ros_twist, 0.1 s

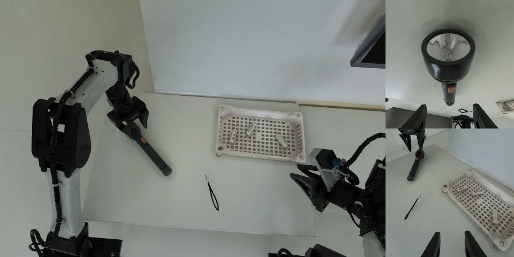R 210 -236 197, 56 68 -48, 76 -65 -1, 28. L 349 205 76, -29 -28 -92, 72 -69 -2, 52. Camera -45 18 874, 46 2 -89, 8 -100 2

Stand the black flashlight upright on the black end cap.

right_twist: {linear: {x: 0.000, y: 0.000, z: 0.000}, angular: {x: 0.00, y: 0.00, z: 0.00}}
right_gripper: {position: 0.028}
left_twist: {linear: {x: -0.013, y: -0.016, z: -0.057}, angular: {x: -0.01, y: -0.04, z: 0.00}}
left_gripper: {position: 0.053}
